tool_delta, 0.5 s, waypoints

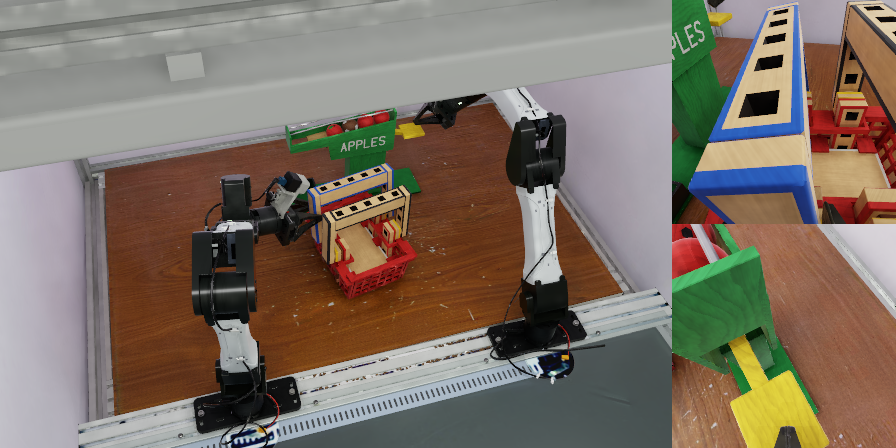R 208 961 1206, -69 71 17, 25 1 97, 0. L -37 991 932, 84 26 47, 49 1 -87, 38. Camera 1164, 1 74 67, 100 -1 0

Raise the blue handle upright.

R500500500500500500500 L507516499498501514499
